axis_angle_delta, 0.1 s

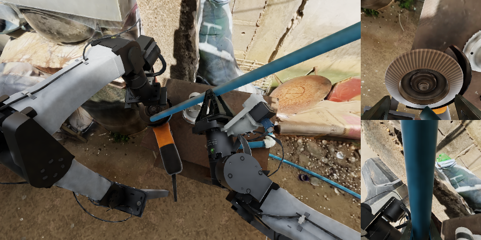R 298 43 281, 94 32 13, 31 -62 -72, 20. L 313 252 119, -4 0 -100, 29 -96 -1, 86. Camera 94 23 615, 35 21 -91, 25 -96 -13

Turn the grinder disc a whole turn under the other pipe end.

right position: 0.1 -0.1 0.2; rotation: -0.81 -0.26 -0.52 1.2; gripper: 0.0
left position: 0.5 -0.1 1.5; rotation: 0.01 -0.06 1.00 27.4; gripper: 8.6
